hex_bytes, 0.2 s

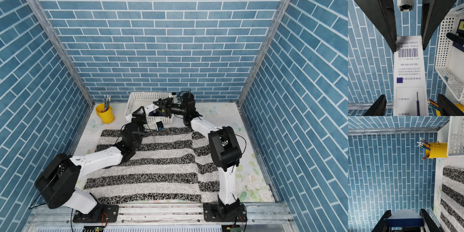R -94 607 588, -97 2 24, 1 100 -2, 41. L -161 609 537, 7 1 100, -1 100 -1, 71. Camera 871, 0 76 65, 100 0 0

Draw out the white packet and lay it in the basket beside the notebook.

800800800800800800AA8800800800800800800A94
